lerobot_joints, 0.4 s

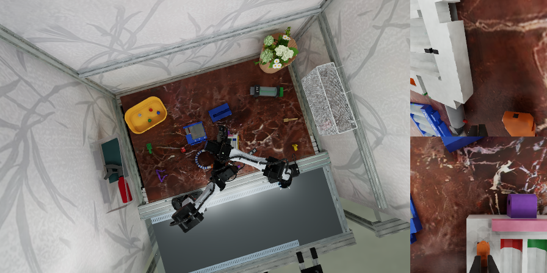R joints 55 122 94 -55 20 68, 300 16 62, 35 -10 -93, -26 -97 0, 5. L joints -65 86 41 -25 -22 49, 182 66 47, 47 -12 -87, -82 31 -48, 0. Camera 285 116 1378, 5 -1 -100, -27 -96 0
{"right_j1.pos": 54.5, "right_j2.pos": 122.0, "right_j3.pos": 94.4, "right_j4.pos": -54.5, "right_j5.pos": 20.2, "right_j6.pos": 68.0, "right_grip.pos": 6, "left_j1.pos": -65.1, "left_j2.pos": 86.1, "left_j3.pos": 40.6, "left_j4.pos": -24.9, "left_j5.pos": -22.1, "left_j6.pos": 48.8, "left_grip.pos": 0}

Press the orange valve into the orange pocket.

{"right_j1.pos": 54.5, "right_j2.pos": 121.9, "right_j3.pos": 94.7, "right_j4.pos": -54.7, "right_j5.pos": 20.1, "right_j6.pos": 67.7, "right_grip.pos": 1, "left_j1.pos": -65.1, "left_j2.pos": 87.2, "left_j3.pos": 43.3, "left_j4.pos": -20.0, "left_j5.pos": -24.0, "left_j6.pos": 50.4, "left_grip.pos": 0}
